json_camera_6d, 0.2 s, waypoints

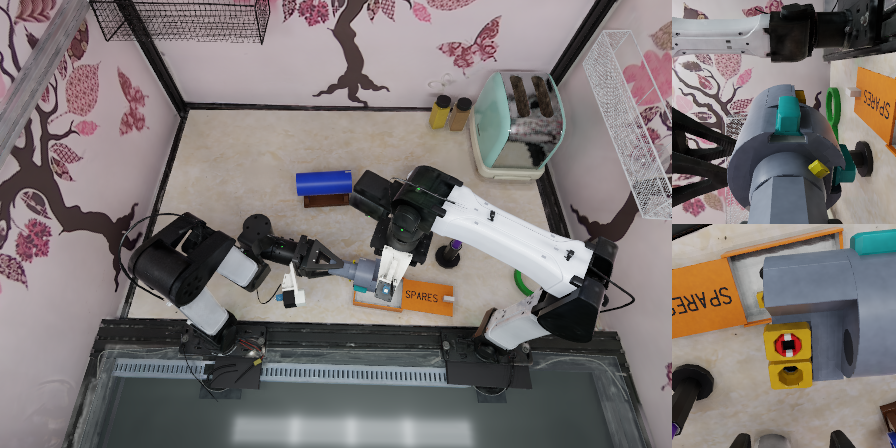R 121 61 717, 2 41 91, -93 -32 16, 35. L 2 93 770, 96 25 -13, 0 44 90, 34. Camera 875, -2 -46 -89
{"right": {"position": [0.121, 0.061, 0.717], "rotation": [-0.355, 0.857, -0.375, -0.935, -0.318, 0.157], "gripper": 0.035}, "left": {"position": [0.002, 0.093, 0.770], "rotation": [-0.284, 0.861, -0.421, 0.001, 0.440, 0.898], "gripper": 0.034}}

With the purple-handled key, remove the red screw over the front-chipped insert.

{"right": {"position": [0.146, 0.041, 0.733], "rotation": [-0.673, 0.679, -0.293, -0.739, -0.606, 0.295], "gripper": 0.036}, "left": {"position": [0.003, 0.093, 0.770], "rotation": [-0.288, 0.860, -0.421, 0.001, 0.440, 0.898], "gripper": 0.000}}
